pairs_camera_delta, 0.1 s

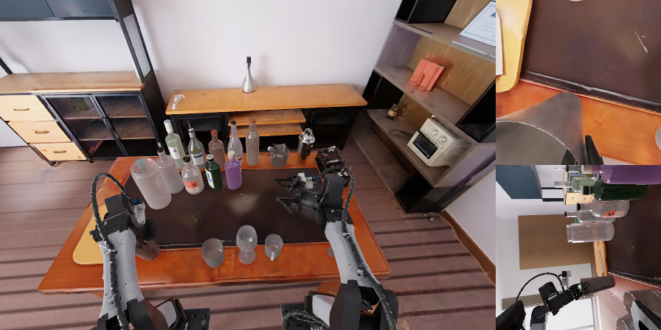R 110 92 722, -86 -22 46, 16 74 65, 93. L -360 246 723, -13 37 92, 96 -20 21, 8. Camera 872, 0 -70 -72

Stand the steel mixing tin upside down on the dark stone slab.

R: position x=-11 y=-20 z=-17 rotation rx=+3.5 ry=-5.8 rz=+4.3 | L: position x=+37 y=-27 z=-5 rotation rx=+1.8 ry=+9.2 rz=-7.2 grip=-8
